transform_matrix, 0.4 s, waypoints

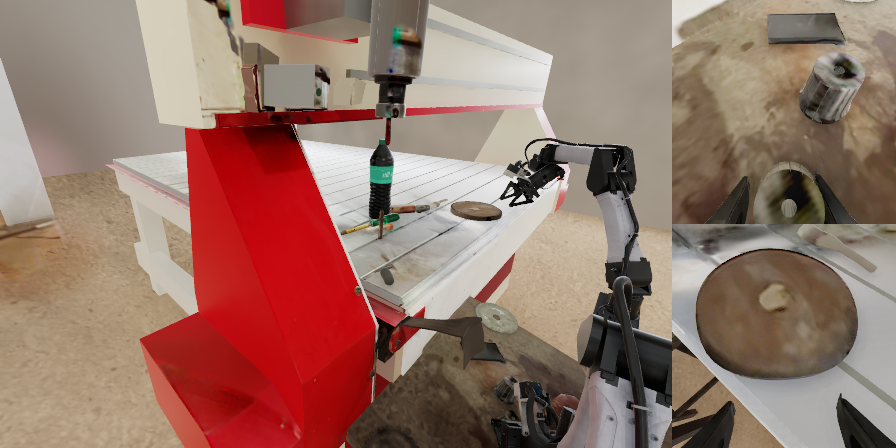R 391 -648 249, 60 47 -65, 65 -76 5, 70. L 134 43 -42, 64 -61 -48, -73 -68 -11, 44. Camera 74 638 605, 64 -68 -37, -73 -69 0
right matrix: 0.468 0.652 0.597 0.391 0.452 -0.757 0.472 -0.648 0.759 0.049 -0.649 0.249; gripper: 0.070
left matrix: 0.255 -0.729 0.635 0.134 -0.418 -0.675 -0.608 0.043 0.872 -0.110 -0.477 -0.042; gripper: 0.044

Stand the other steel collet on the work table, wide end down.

right matrix: 0.465 0.660 0.590 0.402 0.435 -0.751 0.497 -0.652 0.771 0.026 -0.636 0.246; gripper: 0.071
left matrix: 0.254 -0.726 0.638 0.135 -0.417 -0.678 -0.605 0.044 0.872 -0.112 -0.476 -0.042; gripper: 0.033
